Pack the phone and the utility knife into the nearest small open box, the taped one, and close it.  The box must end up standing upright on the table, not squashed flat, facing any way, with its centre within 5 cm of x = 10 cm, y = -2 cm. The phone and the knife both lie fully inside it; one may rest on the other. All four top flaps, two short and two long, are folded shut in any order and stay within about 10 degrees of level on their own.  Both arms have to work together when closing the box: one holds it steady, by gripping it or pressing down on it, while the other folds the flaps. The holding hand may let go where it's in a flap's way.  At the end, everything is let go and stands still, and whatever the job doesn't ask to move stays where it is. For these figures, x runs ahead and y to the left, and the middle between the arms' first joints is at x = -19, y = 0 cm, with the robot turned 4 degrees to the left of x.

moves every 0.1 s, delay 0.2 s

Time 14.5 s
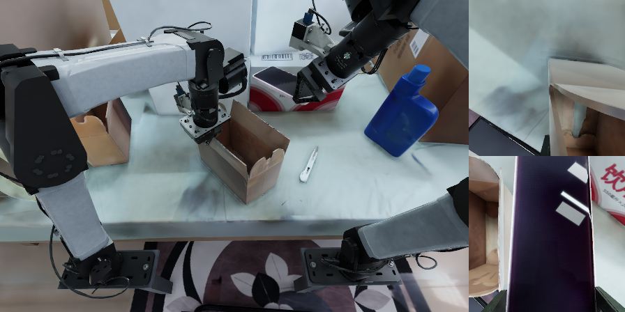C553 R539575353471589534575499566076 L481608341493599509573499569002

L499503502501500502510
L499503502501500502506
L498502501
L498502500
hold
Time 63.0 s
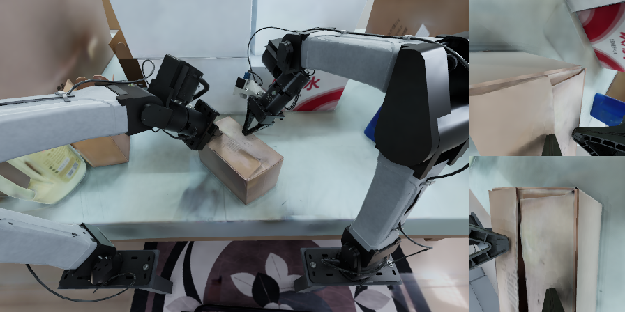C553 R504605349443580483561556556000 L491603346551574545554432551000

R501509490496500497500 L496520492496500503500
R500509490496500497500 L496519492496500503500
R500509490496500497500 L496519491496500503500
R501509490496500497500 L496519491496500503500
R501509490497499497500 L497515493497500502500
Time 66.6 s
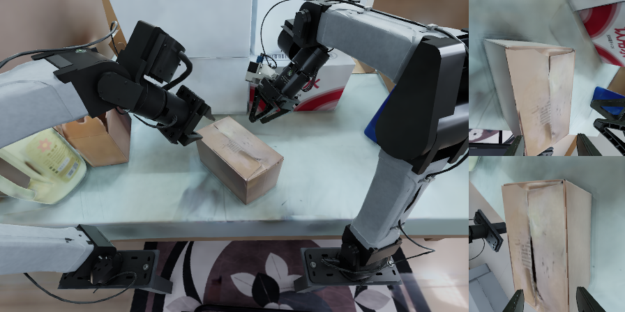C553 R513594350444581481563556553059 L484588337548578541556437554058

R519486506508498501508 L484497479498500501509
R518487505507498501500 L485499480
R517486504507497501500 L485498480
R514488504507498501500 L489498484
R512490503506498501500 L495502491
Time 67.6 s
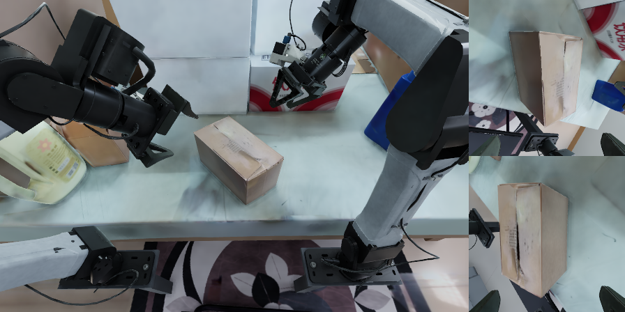C553 R526586355443582489562551560091 L474581324548578541556437554091

R507496502503499500500 L500507499
R505497502 L500507499
R503498501 L500507499
L500506499
L499506499
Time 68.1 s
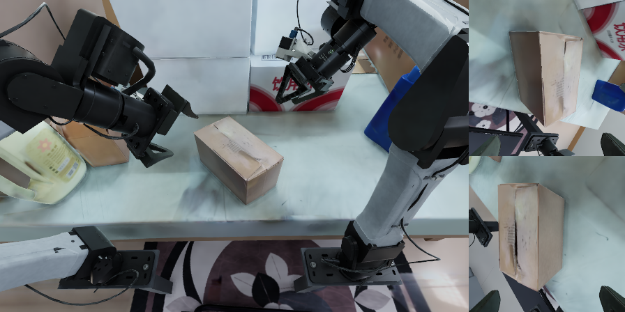C553 R529584356443582491561549562091 L474581324548578541556437554091

L499506500
L500505500
L500504499
L500502500
hold
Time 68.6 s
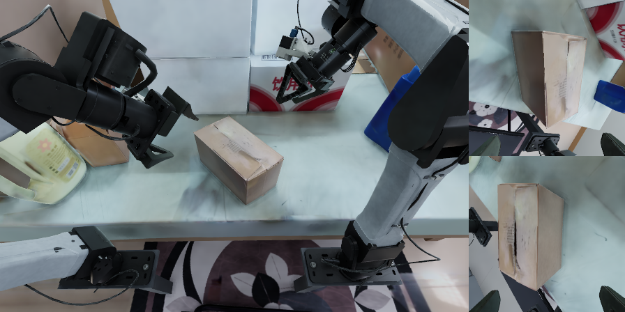C553 R530584356443582491561549562091 L474582324547579540556439555091

hold
hold
hold
hold
hold
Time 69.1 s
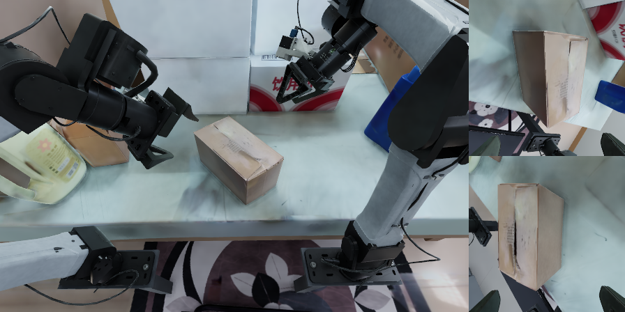C553 R530584356443582491561549563091 L474582324547579540557439556091

hold
hold
hold
hold
hold
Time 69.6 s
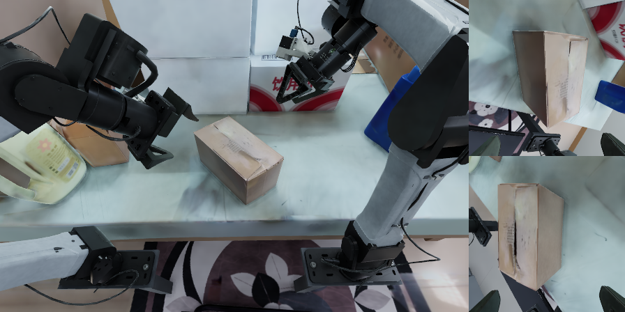C553 R530584356443582491561549563091 L474582324547579540557439556091

hold
hold
hold
hold
hold
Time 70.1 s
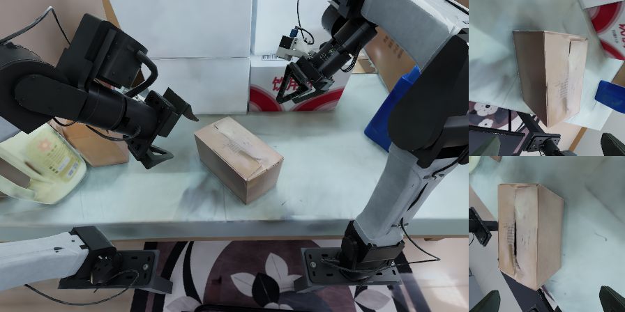C553 R530584356443582491561549563091 L474582324547579540557439556091

done
